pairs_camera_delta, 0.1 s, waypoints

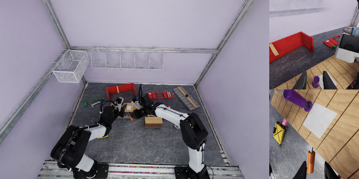R -10 199 851, -66 41 63, 66 -8 74, 29. L -78 112 837, 49 -49 72, 86 40 -32, 26. Camera 859, 1 -64 -77

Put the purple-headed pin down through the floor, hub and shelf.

R: position x=+0 y=+0 z=-1 rotation rx=-0.1 ry=+0.0 rz=+0.0 grip=+1 | L: position x=-1 y=+0 z=+0 rotation rx=-0.4 ry=+0.0 rz=+0.2 grip=-26
